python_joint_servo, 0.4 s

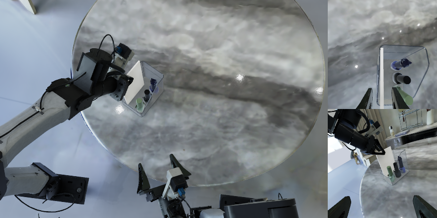R joints 103 99 20 73 78 25, 97 -5 149, 90 43 -3, 40 -86 -31, 91. L joints -27 83 52 -18 6 -2, 337 117 137, 53 -40 -75, -49 -87 11, 29. Camera 9 -34 957, 29 3 -96, 12 -99 0
right.servo_j([1.804, 1.734, 0.342, 1.269, 1.358, 0.433])
right.gripper.move(0.091)
left.servo_j([-0.470, 1.448, 0.906, -0.309, 0.112, -0.043])
left.gripper.move(0.029)

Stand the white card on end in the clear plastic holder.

right.gripper.move(0.092)
left.servo_j([-0.453, 1.375, 1.046, -0.509, 0.124, -0.027])
left.gripper.move(0.030)
